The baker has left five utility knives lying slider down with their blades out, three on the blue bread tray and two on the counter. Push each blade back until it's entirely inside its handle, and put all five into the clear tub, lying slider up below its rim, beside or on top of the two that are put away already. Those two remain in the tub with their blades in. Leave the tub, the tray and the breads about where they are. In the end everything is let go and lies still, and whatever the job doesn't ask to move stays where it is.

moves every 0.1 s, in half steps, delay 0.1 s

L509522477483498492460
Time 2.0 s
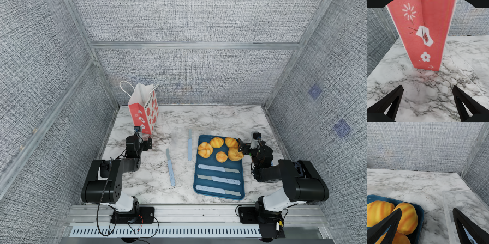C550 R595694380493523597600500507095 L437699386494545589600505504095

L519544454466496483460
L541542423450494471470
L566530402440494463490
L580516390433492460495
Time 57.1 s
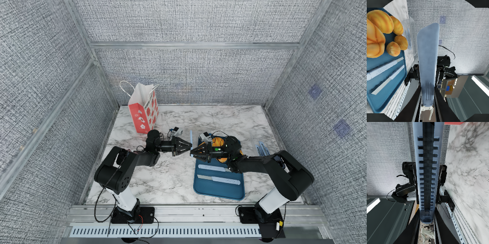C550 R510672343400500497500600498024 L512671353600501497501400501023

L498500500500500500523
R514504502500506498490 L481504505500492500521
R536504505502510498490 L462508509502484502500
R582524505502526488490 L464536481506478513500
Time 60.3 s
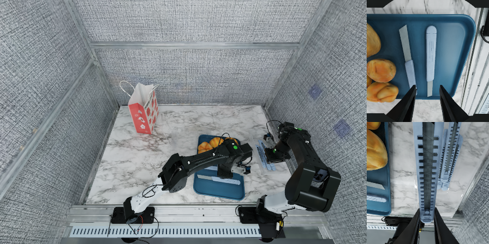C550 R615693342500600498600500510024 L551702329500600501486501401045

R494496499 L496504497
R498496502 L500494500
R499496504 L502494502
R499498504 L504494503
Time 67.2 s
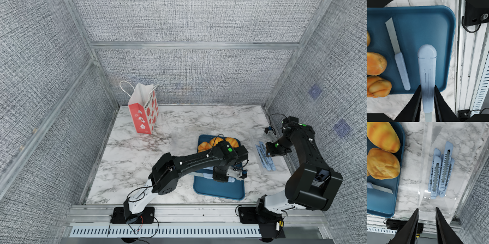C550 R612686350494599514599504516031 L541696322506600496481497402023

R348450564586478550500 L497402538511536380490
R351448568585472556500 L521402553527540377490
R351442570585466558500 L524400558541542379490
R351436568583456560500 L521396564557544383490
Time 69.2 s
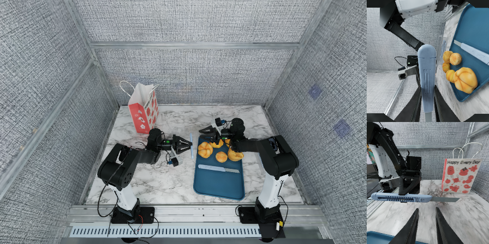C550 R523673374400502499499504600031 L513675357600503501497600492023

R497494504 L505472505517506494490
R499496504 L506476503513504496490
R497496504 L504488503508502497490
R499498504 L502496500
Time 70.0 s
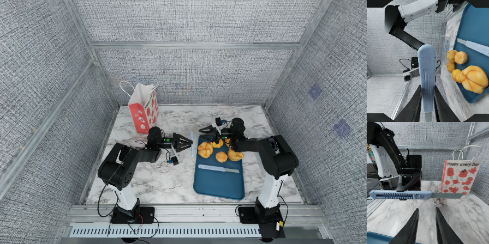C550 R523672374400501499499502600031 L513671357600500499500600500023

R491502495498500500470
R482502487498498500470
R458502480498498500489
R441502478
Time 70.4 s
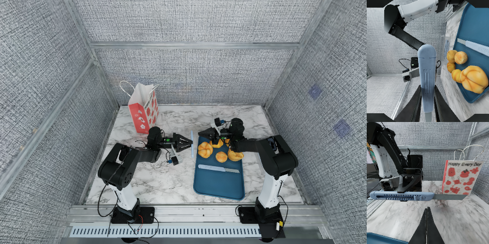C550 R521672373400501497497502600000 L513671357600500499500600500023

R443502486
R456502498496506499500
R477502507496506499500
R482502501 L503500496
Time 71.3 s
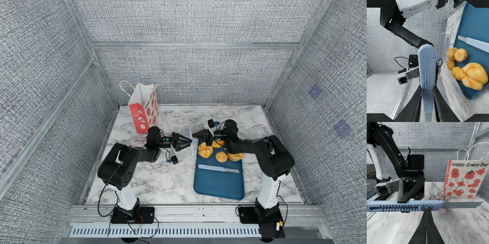C550 R513672371400501498498503600000 L512671359600500502500600500024

R489502450 L505500491
R490500428 L503498490
R493494408500494500500 L505494493
R491494392502490500500 L504494499
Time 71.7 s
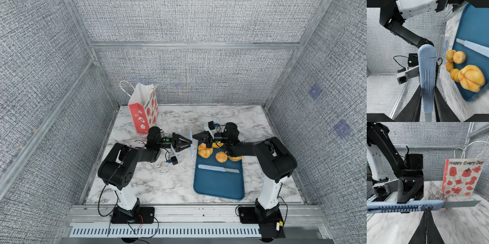C550 R514673369400501504504504600000 L513672358600501499499600498024

R490494384502486500500 L502494502
R490494384502486500500 L501494506
R490492385502484500500 L501494508502494498490
R491494392502484500500 L500494512502492498490
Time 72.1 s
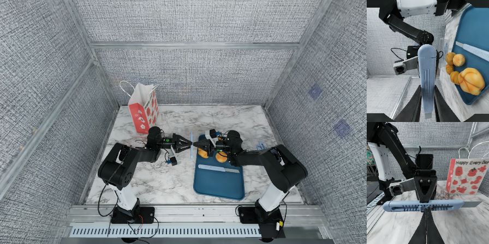C550 R514673356400502505505504600000 L513672356600501495499600498024

R494494400502486500500 L502494514502490498490
R494496416502486500500 L502496516502488498490
R496496429502488500500 L501496520500486500490
R495498449502488500500 L501498522500484500490
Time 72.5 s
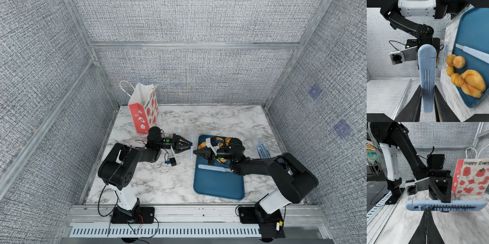C550 R514672346400502504504504600000 L513671355600500492500600500024

R496498459502488500500 L501498524500484500490
R501498464502488500500 L500498526500484500490
R507498465502488500500 L500498526500484500490
R519498464502488500500 L500498526500482500490
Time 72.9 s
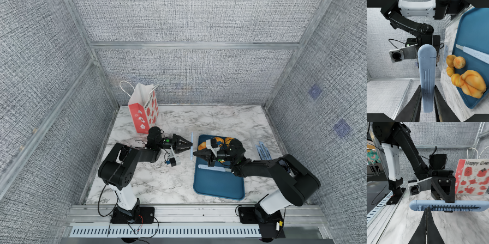C550 R514672344400502504504504600000 L513671354600500491500600500024

R531498466502488500500 L500498528500482500490
R530498472476488501500 L498498530500482500490
R525496477449490501500 L492498525500486500490
R516496488411492502500 L492498515500492500490
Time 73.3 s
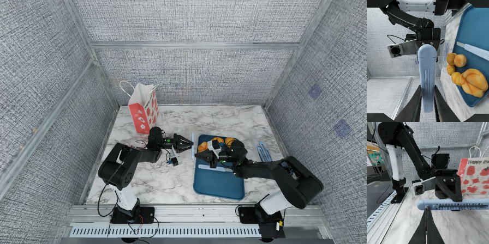C550 R516672341400501500500513599000 L514671357600500498500600500024

R510498497383496500500 L494500503
R509498505365498499540 L494500497
R509496511355498500540 L495500495
R506496515349500499531 L495500495
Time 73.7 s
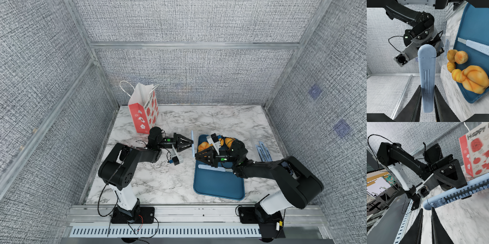C550 R516672340400501497498559581027 L514671358600500500500600500024

R506498517347500499507 L499500492
R506496515365500499500 L499500494
R508496513383500500500 L499500494
R509494509423500499500 L499500496
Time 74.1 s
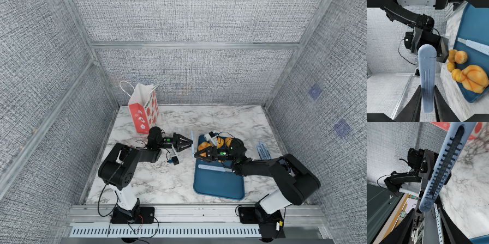C550 R515673341400500498500597522046 L514671358600500500500600500024

R509492505458500500500
R510492503482500501500
R510494501492500501500
R510494501
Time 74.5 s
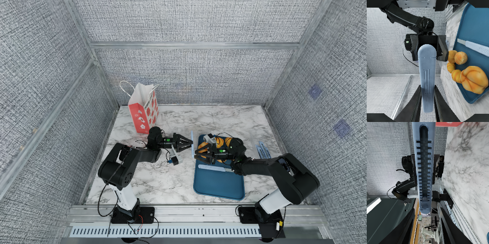C550 R515672342400500498500600497046 L514671357600500499500600500024

R510494501
R508494501
R506494499
R504494499
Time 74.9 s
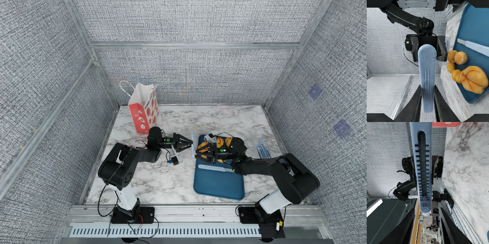C550 R516672342400500498500600495046 L514671357600500499500600500024

R502494498
R502494498
R500496498
hold
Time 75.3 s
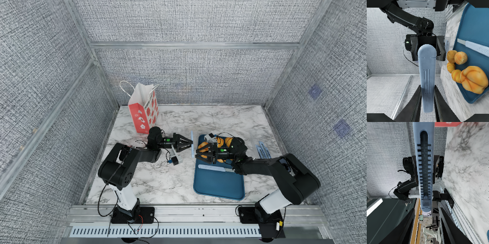C550 R517672342400500498500600495046 L514671357600500499500600500024

hold
hold
R517500494504496501500
R534500489508492501500
R552502517526494502500
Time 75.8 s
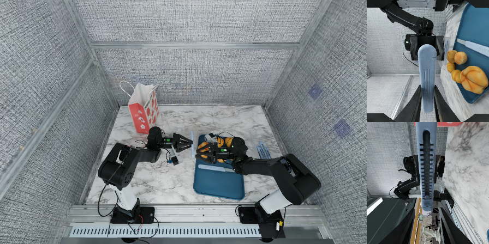C550 R518671342400500497500600497046 L514671357600500499500600500024

R560502545546494500500
R543502565570496502485
R522504574589498500485
R507510568595496499491
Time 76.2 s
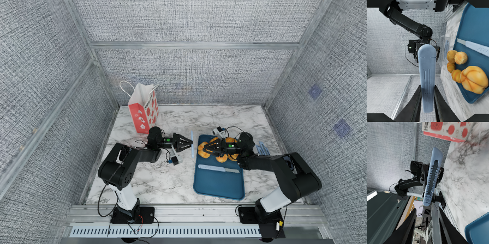C550 R527671352400499499499597525032 L514671357600500499500600500024

R505512567597496499500
R506514572597498499500
R506518574595498499500
R506518574595498499500
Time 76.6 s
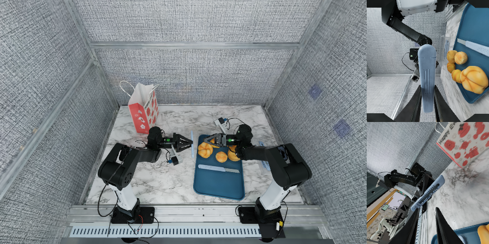C550 R528670363400500498498577563031 L514671357600500499500600500024

R508518576595500499500
R495518564593502499500
R481518552591502499500
R467518520579502499500
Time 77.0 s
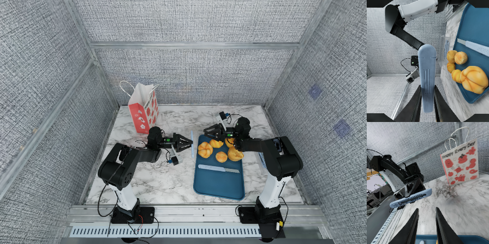C550 R528670376400500499499532595031 L514671357600500499500600500024

R460518496567502499500
R464522485543500498500
R472522484525500497500
R485520494508502497500
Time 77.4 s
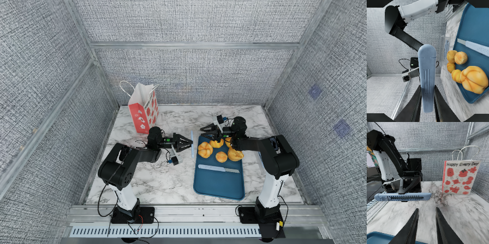C550 R524670375400500497497504600031 L514671357600500499500600500024

R492518499
R496516501494504497500
R496514501492504499500
R496514501492502499500
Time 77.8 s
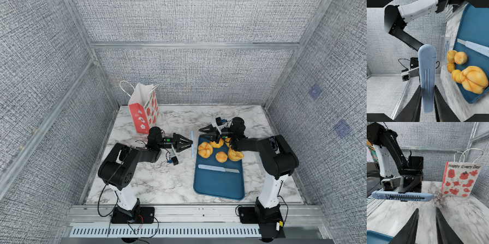C550 R523671374400501497497499600031 L514671357600500499500600500024

R498512502492502499500
R500508502
R498508502
R498508500
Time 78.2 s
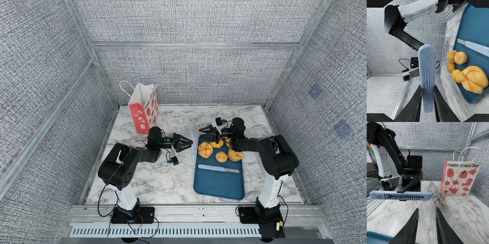C550 R523671375400501498498501600031 L514671357600500499500600500024

R498506500
R498506500
R500506500
R500506500
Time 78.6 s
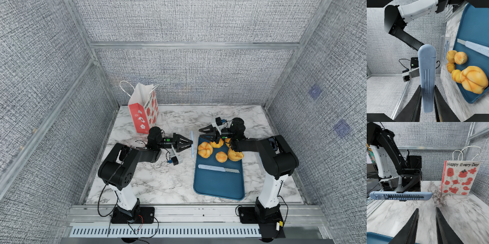C550 R523671375400501498498502600031 L514671357600500499500600500024

R500504500
R500504500
hold
hold
hold
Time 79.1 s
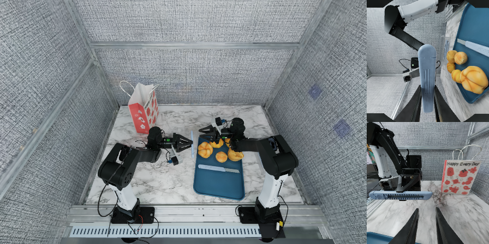C550 R523672375400501498498503600031 L514671357600500499500600500024

hold
R497500481502500500470
R493500463500500500470
R484498415502500500488
R478478382508500503500
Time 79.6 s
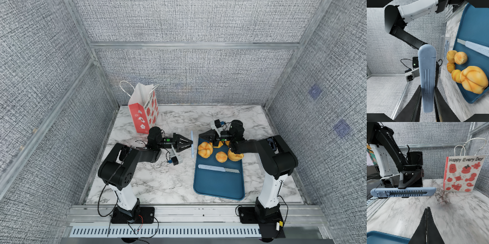C550 R522678369400503498498510599000 L514671357600500499500600500024

R467460374515500506500
R459454391519502507500
R457462444515506506500
R460470482511510506500
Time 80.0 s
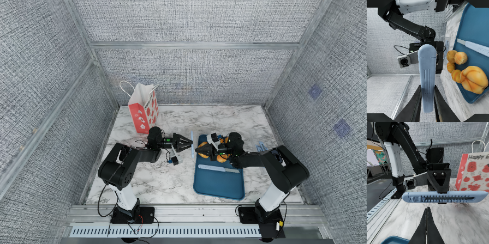C550 R514675347400503492493508599000 L514671357600500498500600500024

R477474509511510506500
R484474510511508506500 L504500501
R489474507511504506500 L508500497
R489472507511504506500 L508500497
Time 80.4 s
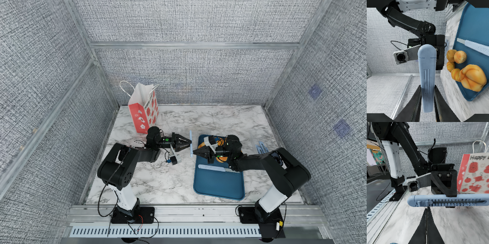C550 R513675348400504496496508600000 L512671358600500499500600500024

R490474501511504506500 L508500497
R490472497511504506500 L506500497
R493474489509504505500 L506500497
R495474479509504505500 L506500497
R496474469509502505500 L506500497
R498474459509498505500 L506500497
R498474455511494506500 L506500499
